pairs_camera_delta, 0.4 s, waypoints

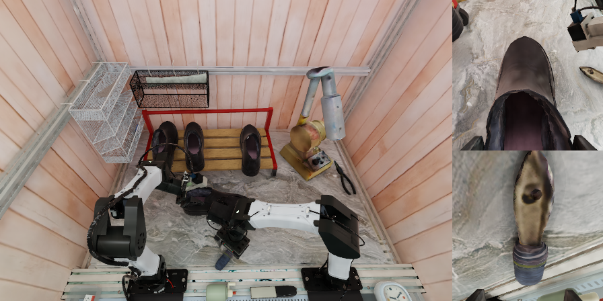R 6 360 761, -21 79 58, 77 50 -40, 60. L -91 170 807, 82 36 44, -1 78 -62, 68. Camera 871, 1 -64 -77

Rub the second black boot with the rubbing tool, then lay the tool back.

R: position x=+0 y=+25 z=+27 rotation rx=+0.1 ry=-0.2 rz=+0.0 | L: position x=-3 y=+15 z=+18 rotation rx=-0.1 ry=-0.6 rz=+0.4 grip=-40
